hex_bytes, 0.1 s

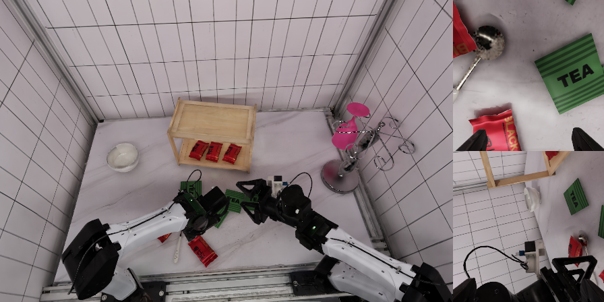R 45 741 337, -81 29 51, 16 94 -29, 91. L -91 873 288, -1 98 20, 84 -10 53, 73. Camera 948, 0 83 56, 100 1 0

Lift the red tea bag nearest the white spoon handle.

8008008008008008000007C47D48548227BD7D1330
